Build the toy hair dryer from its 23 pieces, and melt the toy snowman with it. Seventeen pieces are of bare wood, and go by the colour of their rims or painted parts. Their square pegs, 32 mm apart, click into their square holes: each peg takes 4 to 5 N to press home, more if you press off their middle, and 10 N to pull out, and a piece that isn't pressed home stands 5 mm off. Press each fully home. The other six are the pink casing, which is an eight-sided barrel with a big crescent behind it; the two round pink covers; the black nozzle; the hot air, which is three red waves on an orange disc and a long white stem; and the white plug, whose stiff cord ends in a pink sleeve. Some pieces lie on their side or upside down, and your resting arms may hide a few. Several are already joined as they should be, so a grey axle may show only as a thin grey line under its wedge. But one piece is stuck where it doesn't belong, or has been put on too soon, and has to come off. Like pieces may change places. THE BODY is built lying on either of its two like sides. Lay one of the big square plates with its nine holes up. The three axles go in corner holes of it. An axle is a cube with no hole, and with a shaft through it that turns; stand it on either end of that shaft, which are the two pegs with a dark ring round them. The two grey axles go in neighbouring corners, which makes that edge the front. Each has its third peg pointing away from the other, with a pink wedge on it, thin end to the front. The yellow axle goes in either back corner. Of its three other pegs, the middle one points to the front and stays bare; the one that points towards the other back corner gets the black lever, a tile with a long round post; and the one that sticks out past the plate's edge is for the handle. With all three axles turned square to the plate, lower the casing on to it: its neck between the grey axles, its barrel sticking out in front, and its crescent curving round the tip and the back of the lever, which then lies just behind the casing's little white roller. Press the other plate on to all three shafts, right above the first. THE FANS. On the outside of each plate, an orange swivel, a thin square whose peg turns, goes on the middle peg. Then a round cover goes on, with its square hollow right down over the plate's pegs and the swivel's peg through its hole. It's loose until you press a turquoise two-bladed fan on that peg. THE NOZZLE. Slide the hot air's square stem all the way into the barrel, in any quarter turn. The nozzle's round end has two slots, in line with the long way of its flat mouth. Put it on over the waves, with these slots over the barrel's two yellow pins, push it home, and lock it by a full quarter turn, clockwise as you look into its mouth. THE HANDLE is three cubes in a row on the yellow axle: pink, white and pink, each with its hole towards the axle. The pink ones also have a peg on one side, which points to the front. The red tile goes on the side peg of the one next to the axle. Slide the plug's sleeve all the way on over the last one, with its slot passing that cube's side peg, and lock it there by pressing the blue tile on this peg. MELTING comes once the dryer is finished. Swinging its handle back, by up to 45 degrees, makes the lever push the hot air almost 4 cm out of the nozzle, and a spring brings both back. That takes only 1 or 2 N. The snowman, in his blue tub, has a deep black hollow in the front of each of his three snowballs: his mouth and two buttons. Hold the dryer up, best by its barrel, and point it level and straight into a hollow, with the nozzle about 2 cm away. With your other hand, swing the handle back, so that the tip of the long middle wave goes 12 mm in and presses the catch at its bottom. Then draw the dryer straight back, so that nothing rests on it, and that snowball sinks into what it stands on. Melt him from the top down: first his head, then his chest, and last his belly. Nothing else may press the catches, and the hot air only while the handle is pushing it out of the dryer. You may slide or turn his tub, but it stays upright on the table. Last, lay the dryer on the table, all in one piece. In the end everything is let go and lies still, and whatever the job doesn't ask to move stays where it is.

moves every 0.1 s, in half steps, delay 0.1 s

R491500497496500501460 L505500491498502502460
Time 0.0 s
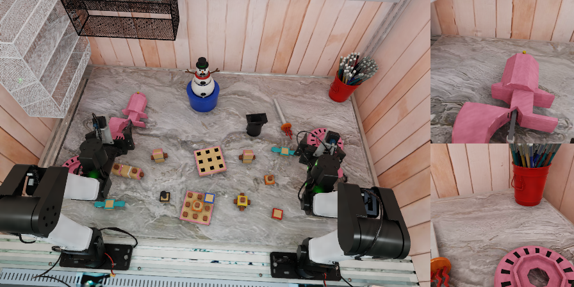C560 R589682361532517593594502467092 L419685376500524597600495501091

R483500493490500502460 L509500482495506507460
R463498484481500505478 L521500456488514514460
R445496477473500509500 L531496436483520521460
R438502470463502510500 L542500416478528528466
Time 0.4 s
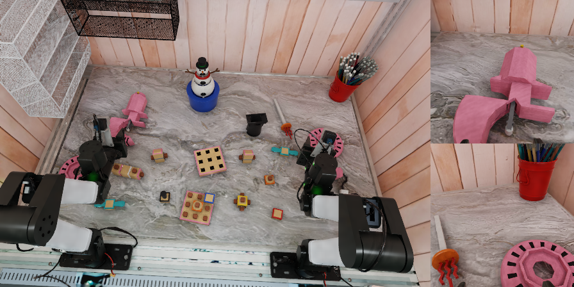C560 R582680359529523593595502470051 L421684370503526597600499497023

R439516466453506512500 L546516405469532534486
R442532459445508512500 L547536396460534537500
R443540453441508510500 L546550391454534540500
R446540446443510508500 L543560387450534541500
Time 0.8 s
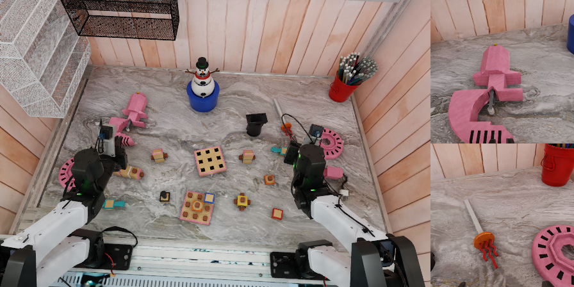C560 R569678357523541588596503474051 L429678357514532594597514481007

R448534444444510508500 L539560386449532543500
R450526444446510507500 L533548387451530543500
R450520446448510507500 L528534390457528544500
R448520446448510507500 L522530391459526546500
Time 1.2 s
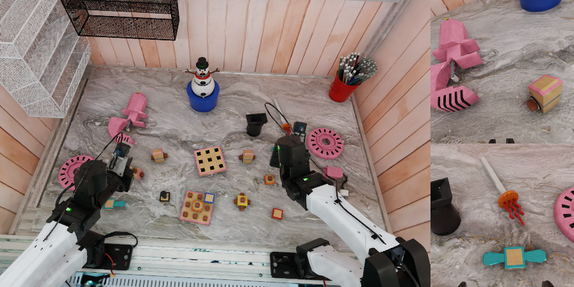C560 R558680352519560578597502475051 L438682342525549584589523460007

R448520444448510505500 L515530390461524545500
R448518444450510505500 L519522401470522548500
R446514444450508505500 L522512415478520548500
R443512443450506507500 L533506435489522553500
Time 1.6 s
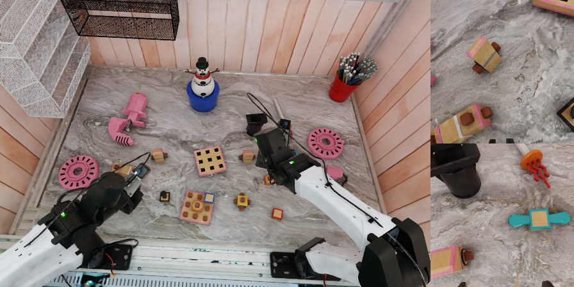C560 R547681347516577562597500475051 L447685325530568567570532436007

R441510443450506507500 L541502454498522557500
R439508442451504509500 L553494466506526556500
R439508442451504509500 L565486475511530553500
R439508442448504507500 L575480475513536551500
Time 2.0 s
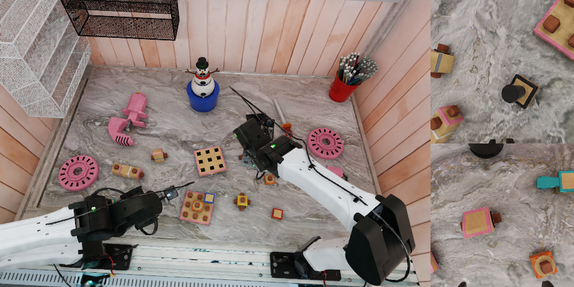C560 R533681342510590542597500476051 L460688313519580557537548420007

R437506442448502507500 L579480474513540551500
R437506440448502507500 L582480472513544553500
R436504438448502507500 L580482472513548554500
R436502438448500505500 L572486473512546555500
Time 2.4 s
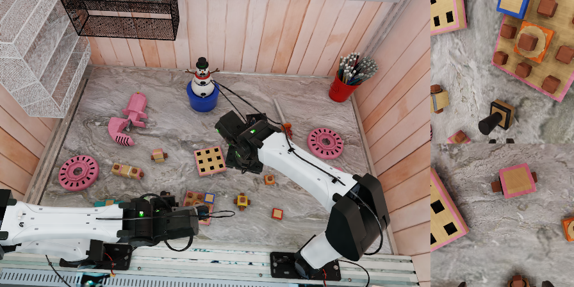C560 R521682337504598521597501476051 L477688307512582556503556417007

R436500438448500505500 L563486477511544553500
R438500438448500505500 L540486485509534543500
R440500435448500505500 L521486490510526535500
R440498435448500503500 L498486500508516525500
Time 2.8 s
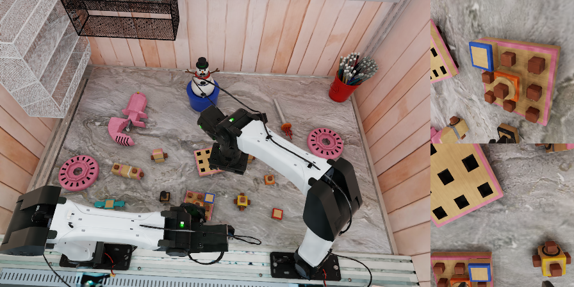C560 R508682333497600501597503477051 L488688303507583556476556420007

R440498435450498503500 L490488504507508517500
R455506441456500502500 L487488506506504511500
R472514444463500498500 L489490508506502509500
R494520452473502495500 L491488508505502507500
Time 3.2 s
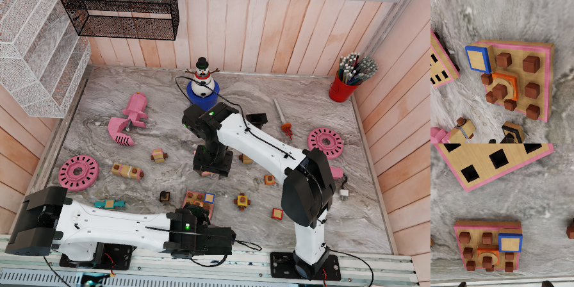C560 R498683327492598482598504478051 L488687302506583556471555422007

R502522463483500493500 L491488508505500507500
R505514473489500494500 L491488506505500507500
R510512478491500493500 L491488506505500507500
R509508482491502493500 L491488508505500505500
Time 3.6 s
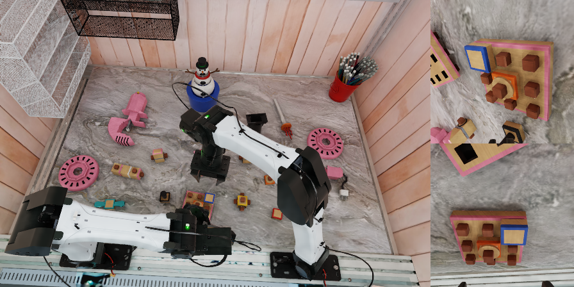C560 R497685325492597478598503478051 L488687302506583556471555422007

R511506484493500493500 L493488507505500505500
R511504484493500493500 L493488507505500505500
R513504483492500491500 L493488507505500505500
R513504483492500491500 L493488507505500505500
R513504483492500491500 L493488505505500505500
R513504483492500491500 L493488505505500505500
R513504483492500491500 L493488507505500505500
R513504483492500491500 L493488507505500505500
R511504484492500491500 L493488507505500505500
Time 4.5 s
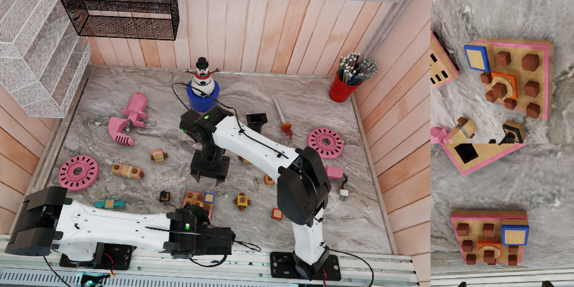C560 R497685325492597478598503478051 L488687302505583556470555422007

R510504486493500493500 L493488505505500505500
R507504491495500495500 L493488507505500505500
R503502495 L493488507505498505500
R503502495 L493490507505498505500
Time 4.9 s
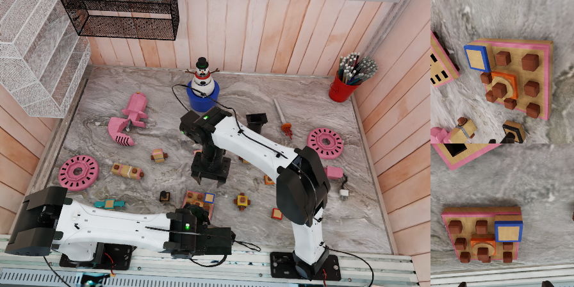C560 R498685324494597476598500478051 L488687302505583556470555422007

R501502496 L493488505505500505500
R501502496 L493490507505500505500
R502502498 L493490507505498505500
R502502498 L493490507505498505500
R502502498 L493490505505500505500
L493490507505500505500
L493490507505498505500
L493490507505498505500
L493490505505500505500
L493490507505498505500
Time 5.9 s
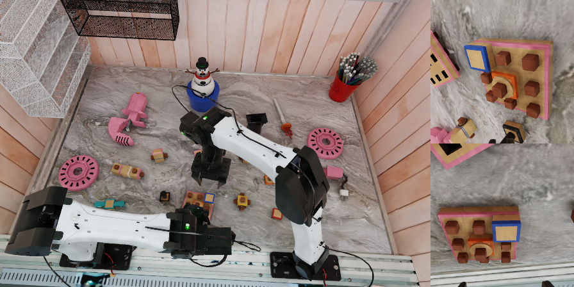C560 R498686323495597475598499478051 L488687302505583556470555422007

L493490507505498505500
L493490507505498505500
R499518496500500502491 L496502521507498505500
R501540492500498502491 L498516535507498505500
R502558487500498502495 L502530544505500503500
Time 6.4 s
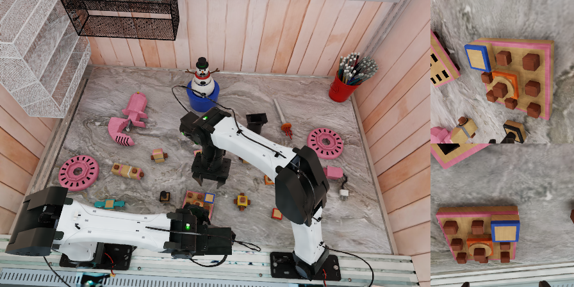C560 R499687323496596474598498478045 L488688303505582556470555422007

R498562488 L501542551
R491552495505498507500 L503546550
R487544498508498509500 L508546547
R486540500507500507500 L508530533
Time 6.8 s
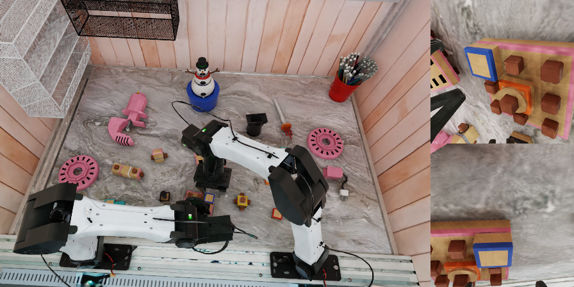C560 R500698319498596472598496480042 L488694311503582557470555422007

R487538498505500507500 L505516519
R488526502505500505500 L501506508
R492518503505502505500 L497506505
R495510505 L493506505
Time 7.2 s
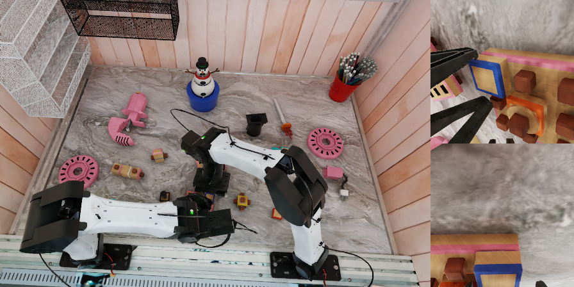C560 R499701319497596473598498480042 L490696313505581558469556423007

R498508502 L493506505
R500504502 L492506503
L490506504
L490506504
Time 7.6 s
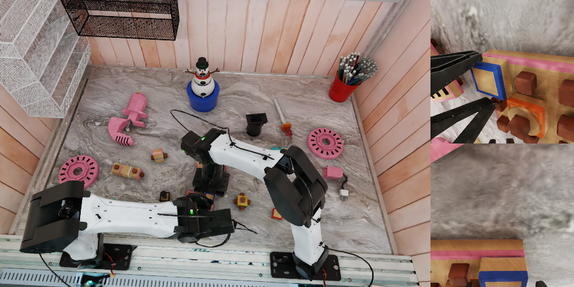C560 R498702319496597474598499479042 L490696313505581558469556423007

L490506504
L490504504
L490506504
L492504503
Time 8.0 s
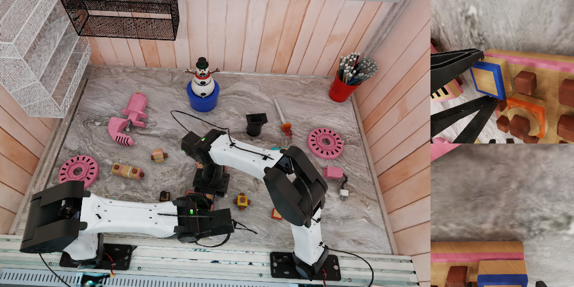C560 R498703319496597474598499479042 L490696313505581558469556423007

R498496502 L494504501
R498496500 L494504501
R500494500 L494504501
R500494500 L494504501
R500494500 L494504501
R500494500 L494504501
R500494500 L494504501
R500494500 L494502501
R500494502 L496502501
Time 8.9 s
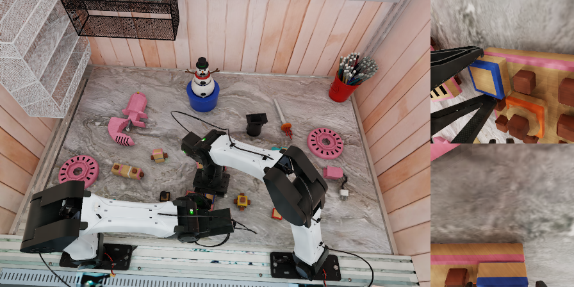C560 R498703319496597474598499479042 L489696313504581558469556423007

R500494502
R498494500
R500494500500500500494 L497508505
R500494502500500500495 L497514507
R500500500 L499512504
R498506498 L504506501
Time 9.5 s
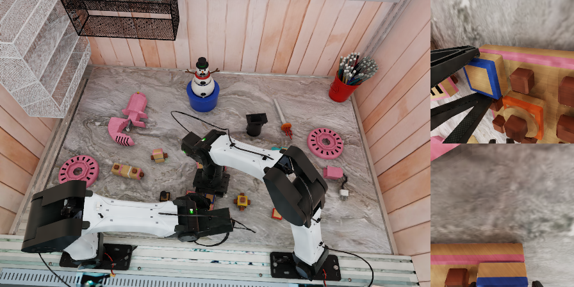C560 R498703319496597474598499479037 L488698314503582558469556423007

R498508498 L506500501
R499512496 L506500501
R499510496 L506500501
R497506496 L506500501
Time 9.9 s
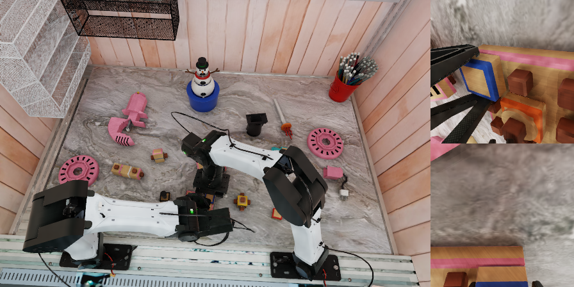C560 R499704319495597475598499479037 L488698314503582558469556423007

R496504499 L504500499
R498502498 L504500499
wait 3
L504500499
hold
hold
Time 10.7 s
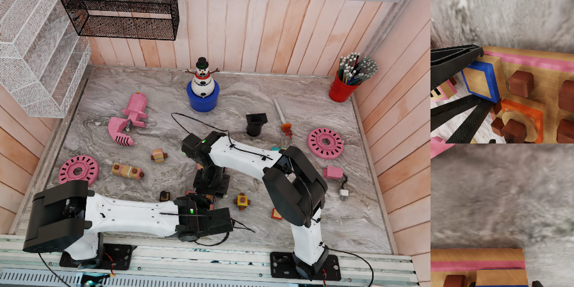C560 R498705318495597475598499479037 L489698314503582558469556423007

R498502498500498500481
R500502500500500500481
R500502500500500500489
R500502500500500500489
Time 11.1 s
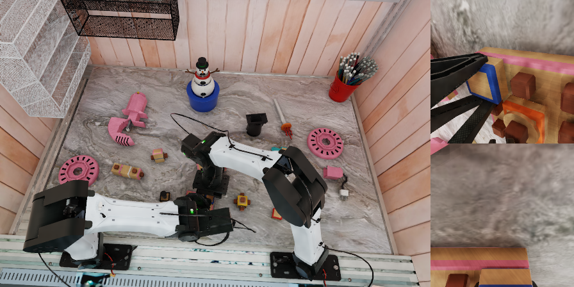C560 R498705318495597475598499479030 L489699314504581558469556423006

R500502500500500500489
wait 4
L492514491495500505500
R500500500 L483530483488502510500
R498496500 L466556465475502519500
R498492498500500502490 L448580448464502527500
R493480497499500506490 L432596435455502534500
R489466496499500508490 L415612419444502542500
R485456496500500512490 L415612419444502542500
R483446495498502514490 L417608419444502540500
R481438493499502516490 L417604419444502540500
R478430492499502518490 L417604419444502538500
R478430492499502518490 L427596427449502535500
R479432494499500518490 L436588434455502532500
R490432500499500508490 L463552460471502519500
R503432508500500498490 L489518486489500506500
R501432508 L495506495496500503500
R503446506 L503492504502500498500
R508470501 L503492504
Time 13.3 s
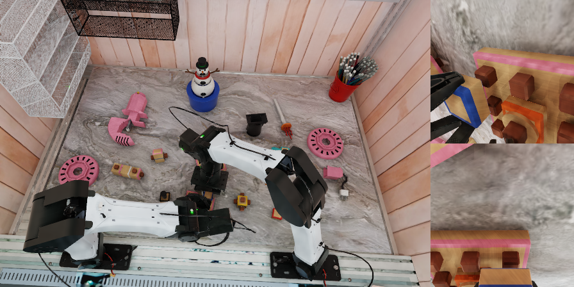C560 R497699319495597475598500479030 L489698314504581558469556423006

R510478498 L502494502
R506478501 L500496500
R505480503 L500496500
R503480504 L500494500
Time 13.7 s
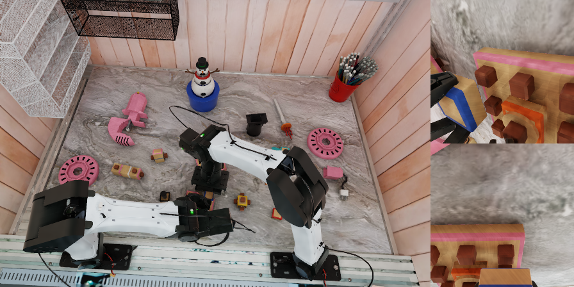C560 R498698319496596474598498479030 L489698314504581558468556424006

R503480506 L500496500
R503480504 L500496500
R503480506 L500496500
R503480504 L500496500
R503480504 L500496500
R503480504 L500496500
R503480506 L500496500
R503480506 L502496500
R501480504 L502496500
R499480504 L502496500
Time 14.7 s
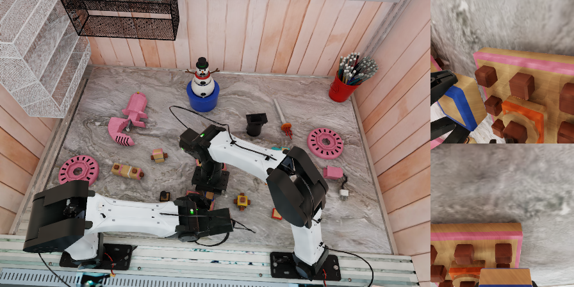C560 R498698318497596473598497479030 L489698314504581558468556424006

R497480505 L502496500
R499470508 L501486492
R500462510 L501476484
R509446515502498502490 L498450466
R517436515500494500490 L499426449
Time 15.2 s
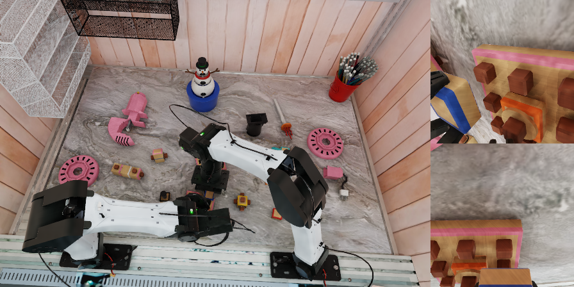C560 R498696319497596473598498479030 L488697313502582558468555423007

R545444516500486500490 L501426449
R573460514500480500490 L493440461
R597476510500474498490 L484466480500494502500
R607486508500468498490 L484482493503494504500
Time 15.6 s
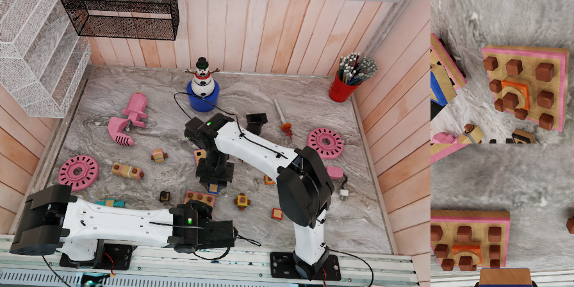C560 R503690321496596473599499483030 L490688306506582557468556423007

R619492510502460498490 L493486497
R634494513502454500490 L500486498
R653494514504448499490 L504486499
R666492518504442499490 L506486501
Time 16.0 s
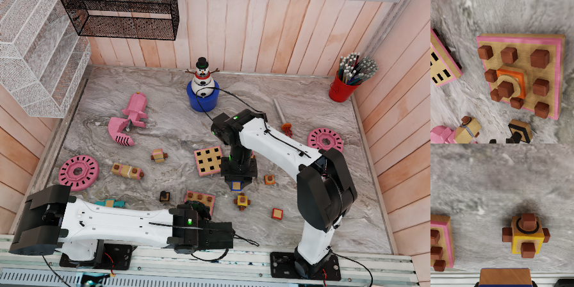C560 R521689323500596472600500497030 L487688305503582557467554423007

R661494517504438499490 L506486501
R651496514502438500490 L506486501
R632510510502442498490 L506486501
R615524508500446498490 L506486501
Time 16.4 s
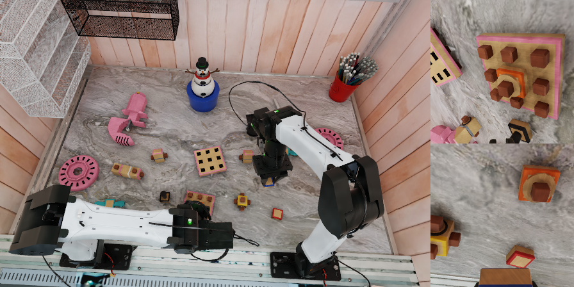C560 R546689326504597475598500518030 L487688305503582557468554423007

R597544510502452500490 L506486499
R584558514504458499490 L506488501
R562550516504466499490 L502492502
R544538519506472501490 L502494502
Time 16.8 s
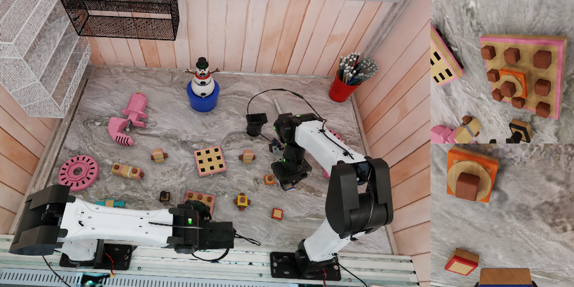C560 R562697325509596474593501537030 L488687305503582557469555422007

R524522520506480501490 L502494502
R514516512502486500490 L502494502
R509508507500492498490 L502494502
R509506503 L502494502
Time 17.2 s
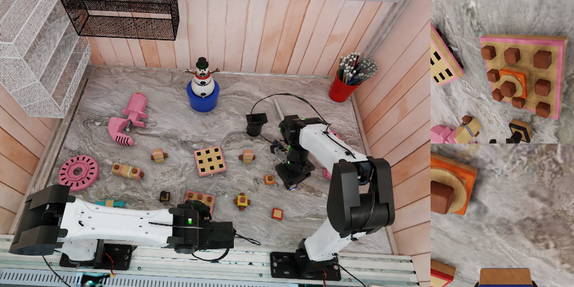C560 R564699328510597478590501543030 L488687305503582557469555422007

R508506501 L502494502
R508506501 L500496500
R508506499
R506506499
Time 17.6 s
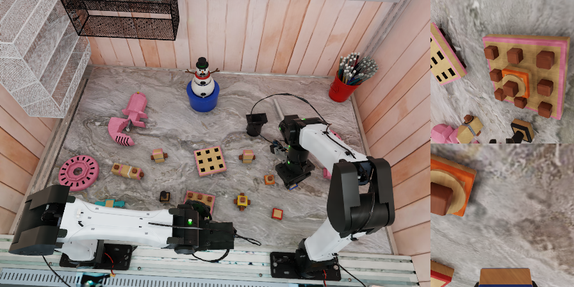C560 R564699328510597479590500544030 L488687305503581558469556423007

R506506499
R506506499
R506506499
R506506499
R506506499
R506504499
R504502501
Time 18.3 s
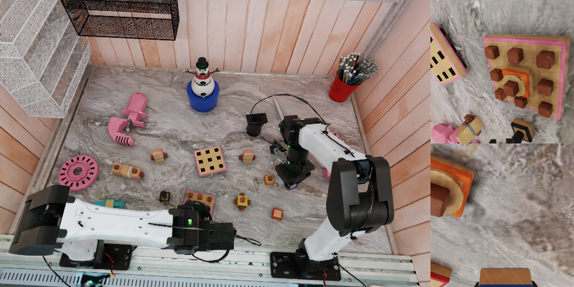C560 R565700328511597477590500545030 L488686305504581558469556423007

hold
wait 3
R500506500
R500512500
R500524498
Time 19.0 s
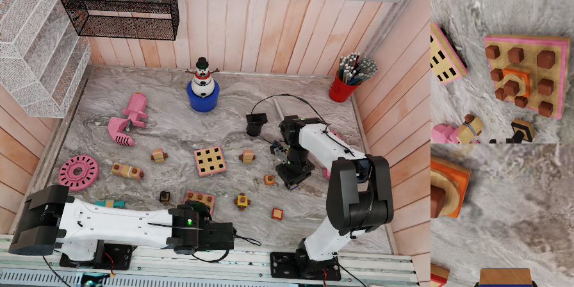C560 R565700328511597478589500545030 L488686305504581558469556423007

R501534496
R501540496498500500490
R500542500
R500536502
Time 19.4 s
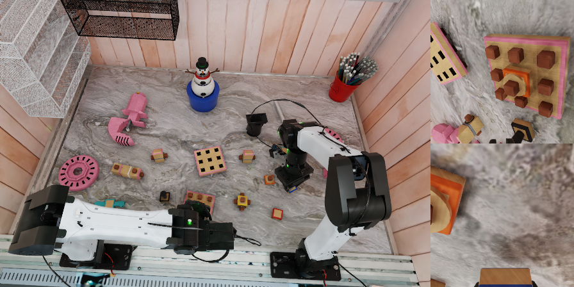C560 R565705327511596476590501545030 L488686305504581558469556423007

R498530502500500500490
R498518502
R498510502
R500508500
